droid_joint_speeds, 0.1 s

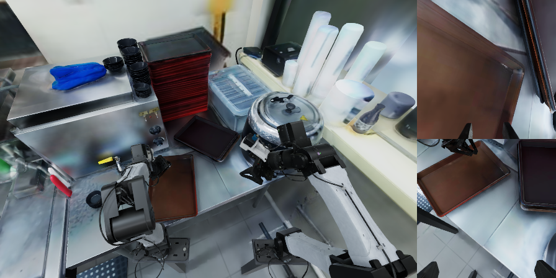R joints 16 63 75 -69 -30 -37, 219 -80 293, 32 62 -72, 89 -46 -1, 86. L joints 19 85 42 -18 31 -26, 336 254 82, 57 -35 -74, 39 -68 62, 30. Camera -122 64 829, 65 -1 -76, 1 -100 2

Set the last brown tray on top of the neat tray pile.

[0.00, 0.00, 0.00, 0.00, 0.00, 0.00, 0.08, 0.63, 0.15, 0.14, -0.68, 0.33, 1.18, 0.68]
